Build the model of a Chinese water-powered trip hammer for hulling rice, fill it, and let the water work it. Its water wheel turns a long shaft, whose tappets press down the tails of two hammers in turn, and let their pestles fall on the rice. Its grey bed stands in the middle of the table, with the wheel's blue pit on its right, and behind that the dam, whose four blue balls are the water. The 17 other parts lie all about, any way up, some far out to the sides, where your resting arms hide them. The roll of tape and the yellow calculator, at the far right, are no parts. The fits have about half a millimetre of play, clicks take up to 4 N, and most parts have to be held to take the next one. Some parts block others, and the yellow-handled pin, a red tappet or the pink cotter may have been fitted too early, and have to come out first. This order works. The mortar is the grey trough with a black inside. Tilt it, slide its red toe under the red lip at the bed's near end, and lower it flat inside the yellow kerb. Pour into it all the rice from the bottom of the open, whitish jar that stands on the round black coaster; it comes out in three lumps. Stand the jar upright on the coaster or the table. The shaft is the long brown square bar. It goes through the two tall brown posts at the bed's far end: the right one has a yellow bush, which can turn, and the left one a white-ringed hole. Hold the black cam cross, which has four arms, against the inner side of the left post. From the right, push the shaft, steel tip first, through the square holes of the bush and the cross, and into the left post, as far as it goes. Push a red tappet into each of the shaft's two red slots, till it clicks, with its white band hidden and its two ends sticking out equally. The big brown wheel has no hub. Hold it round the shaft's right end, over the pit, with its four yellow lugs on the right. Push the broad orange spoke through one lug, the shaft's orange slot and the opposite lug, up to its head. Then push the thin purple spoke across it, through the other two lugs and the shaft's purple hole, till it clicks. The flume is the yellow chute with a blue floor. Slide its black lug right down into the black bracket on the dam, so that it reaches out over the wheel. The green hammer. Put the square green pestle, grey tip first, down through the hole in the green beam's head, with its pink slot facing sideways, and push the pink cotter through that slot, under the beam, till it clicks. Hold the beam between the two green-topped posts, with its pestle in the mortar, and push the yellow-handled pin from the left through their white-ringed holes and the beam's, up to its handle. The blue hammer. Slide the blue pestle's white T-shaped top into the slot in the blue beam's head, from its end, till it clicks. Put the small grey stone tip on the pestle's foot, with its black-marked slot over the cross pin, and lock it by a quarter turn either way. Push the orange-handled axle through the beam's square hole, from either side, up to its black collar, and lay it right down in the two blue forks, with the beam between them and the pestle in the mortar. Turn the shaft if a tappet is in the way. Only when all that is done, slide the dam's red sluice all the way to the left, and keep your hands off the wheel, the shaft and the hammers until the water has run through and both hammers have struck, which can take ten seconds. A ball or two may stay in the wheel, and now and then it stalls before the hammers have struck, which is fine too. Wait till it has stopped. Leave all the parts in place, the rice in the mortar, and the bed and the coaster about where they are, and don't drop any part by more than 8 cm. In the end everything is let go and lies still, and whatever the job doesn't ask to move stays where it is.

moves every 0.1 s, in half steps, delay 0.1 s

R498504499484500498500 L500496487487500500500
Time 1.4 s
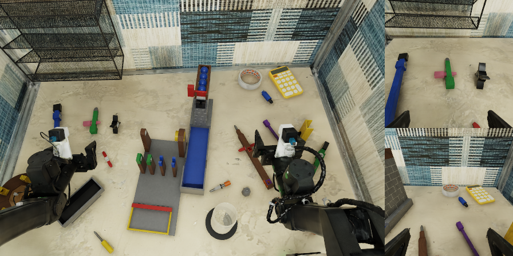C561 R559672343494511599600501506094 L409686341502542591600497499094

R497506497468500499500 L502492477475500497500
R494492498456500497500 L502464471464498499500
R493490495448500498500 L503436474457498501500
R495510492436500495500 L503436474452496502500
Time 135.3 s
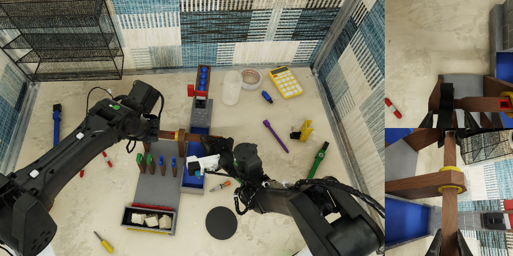C561 R506680341438526574506407537017 L465675344505592538599499488038

R494500500 L493500489
R489498500500498500490 L492492482494500504500
R485498499 L490476475494500504500
R485496499502498501490 L490460471494500504500
R487496500 L490462475
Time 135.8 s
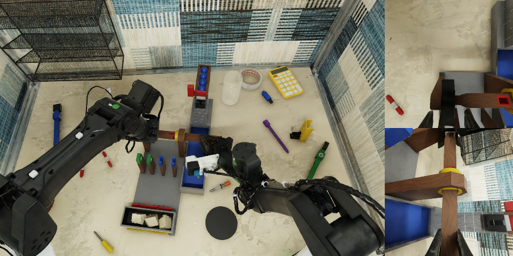C561 R505679341438527574506408538017 L464674343504593536599500488038

R485496499 L494460476499500502500
R484496498 L497464480502500501500
R484496498504496501490 L500466483
R485496499 L500470487
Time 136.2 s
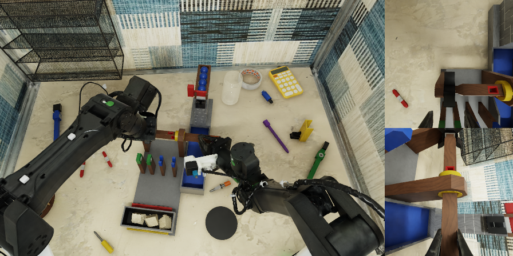C561 R504679341439527574505408538017 L464668341505593536599500489038

R482494498504494501490 L500478489
R478494496504494501490 L497486490
R480494497504494501490 L495492490
R484494496504494501490 L497492490
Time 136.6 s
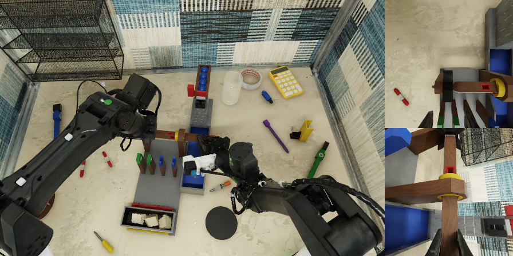C561 R503679341439527574505408538017 L464666341505593536599499489038

R487494495504494501490 L498492493
R487494495504494501490 L498492493
R492496499504496501490 L498492495
R497498501502498501490 L497492497
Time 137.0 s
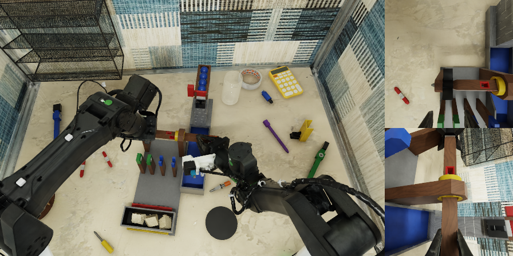C561 R503679341439527574505408538017 L464666340504593536599500489038

R501500503 L496496499
hold
hold
hold
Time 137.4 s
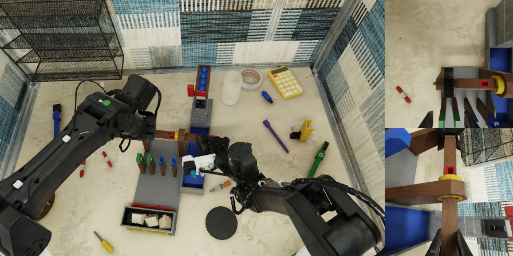C561 R503679341438526574505407538017 L464665339504593537599500489038

hold
hold
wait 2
L476506502513494500500
L452510503523488502500
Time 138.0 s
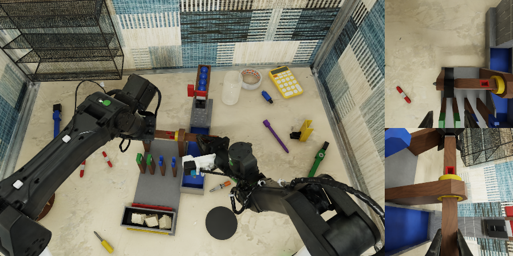C561 R503679341438526574506407537017 L463665339504593537599500489038

L430520493527486502494
L427522494530486500494
L433520503528488500500
L434524505528492500500
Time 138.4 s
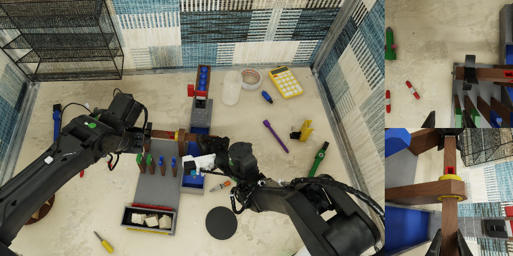C561 R503679341438526574506407537017 L453669333500589545600503494033

L436528506528496500500
L432532500526500499500
L430532498526502499500
L434530499527502497500
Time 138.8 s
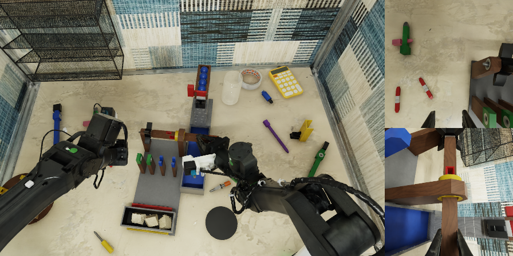C561 R503679341438526574506407537017 L442675330498585553600503499033

L439530497525504496500
L442532496525506496500
L442532496525508496500
L444532494525508496500
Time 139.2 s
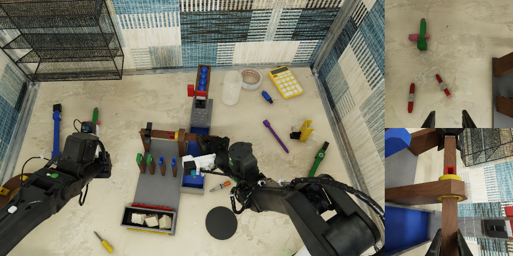C561 R503679341438526574506407537017 L429681325497579561600503502033

L444530494523508496500
L446528495525510496500
L449526494522510498500
L466518500520510499500
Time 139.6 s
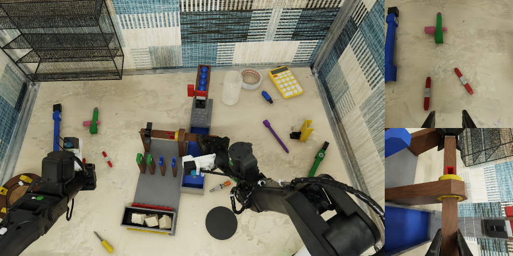C561 R503679341438526574506407537017 L417688321497574567600501504033

L478512501515510499500
L485510501511508500500
L482514496507504498500
L483518494
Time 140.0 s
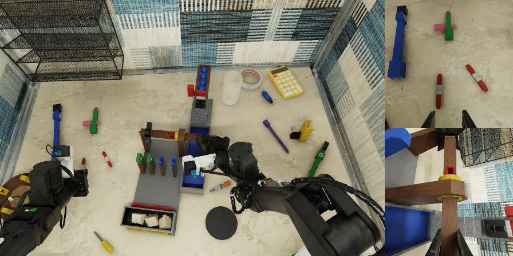C561 R503679341438526574506407537017 L412691319496571570600501504033

L485518494503502499500
L489514496
L492512497
L491512497
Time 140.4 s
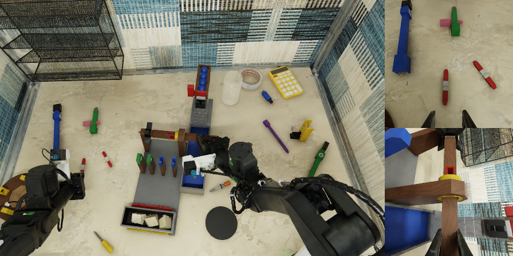C561 R503679341438526574506407537017 L409693317495571570600500506033

L491514495503504499500
L493512495
L498510499
L500506500
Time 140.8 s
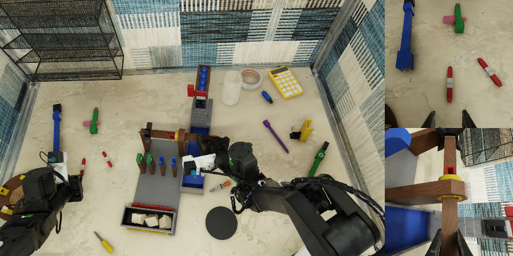C561 R503679341438526574506407537017 L407695316495572570600500507033

L501506503
L502506501
L502506501
L502506501
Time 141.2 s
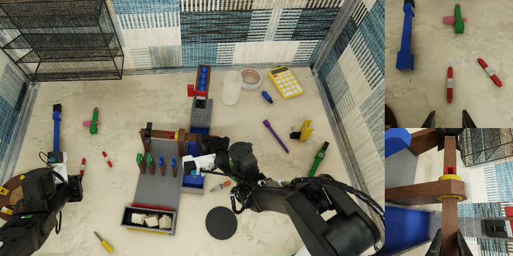C561 R503679341438526574506407537017 L407695316495571570600500507033

L501504503
hold
hold
L501506498
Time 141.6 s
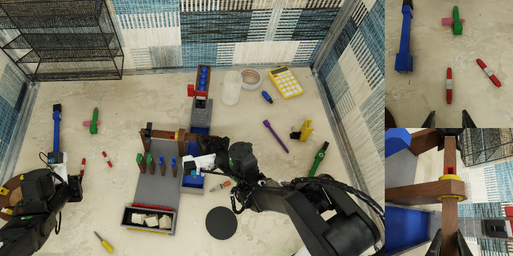C561 R503679341438526574506407537017 L407695316497570571600500505033

L499506497
L499504497
hold
hold
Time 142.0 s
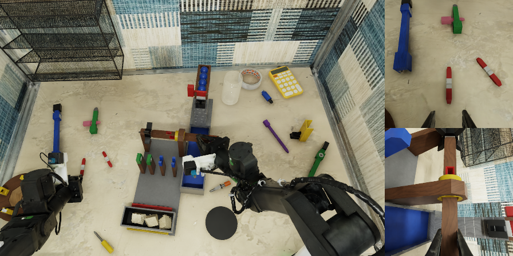C561 R503679341438526574506407537017 L407695316497570571600500504033

hold
L500506517504498501500
L500514534508498501500
L501512532510498502500
L502510530510498502500
L500504528510498502500
